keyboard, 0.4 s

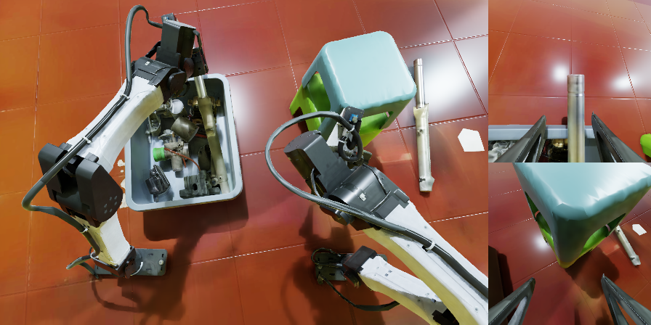R 189 545 189, 31 66 68, 93 -7 -36, 92. L -165 608 461, -2 70 71, 98 -14 17, 63. Camera 784, -2 97 26, 100 2 0

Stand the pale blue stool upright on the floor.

R> a16 f6 w10 i5 e1 L> a59 r47 s56 k4 e3 j2
